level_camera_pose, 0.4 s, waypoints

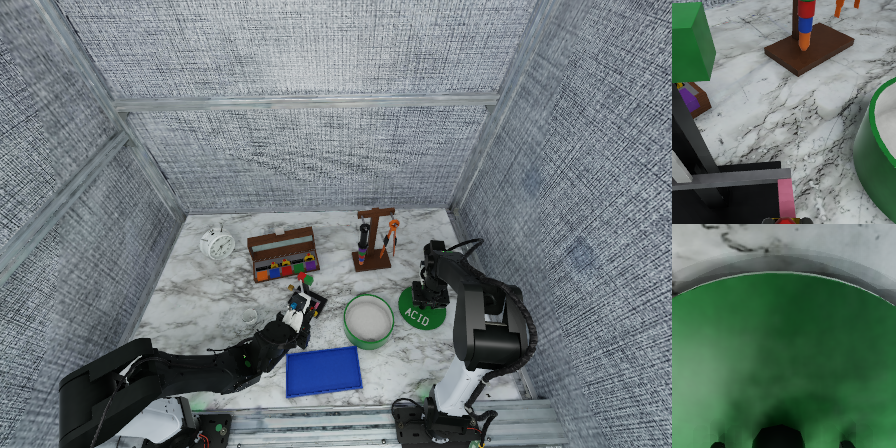R 268 822 372, 0 100 0, 99 0 -10, 51. L -82 744 319, 50 37 79, 84 1 -54, 12. Camera 846, -1 76 66, 100 1 0
R567705343500600500599500490051 L479686330550537579584501446012

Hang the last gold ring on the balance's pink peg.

R567705343500600500600500490011 L479686330550537578584501446035
